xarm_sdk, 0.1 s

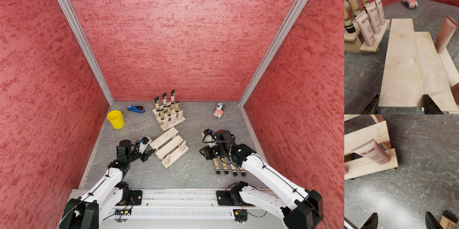R 220 -143 153, 40 42 -81, 50 -85 -20, 56. L 251 166 118, 59 -68 -43, -75 -66 0, 51. Camera -120 50 894, 63 -1 -78, 0 -100 1
right.set_servo_cartesian([220.1, -143.1, 153.1, -166.4, -33.1, 22.8])
right.set_gripper_position(507)
left.set_servo_cartesian([251.4, 165.7, 118.2, 179.8, -64.8, -48.7])
left.set_gripper_position(462)

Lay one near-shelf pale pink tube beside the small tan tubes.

right.set_servo_cartesian([244.4, -98.4, 170.6, -165.1, -50.2, 26.9])
right.set_gripper_position(518)
left.set_servo_cartesian([251.4, 165.5, 118.3, 179.7, -64.7, -48.6])
left.set_gripper_position(391)
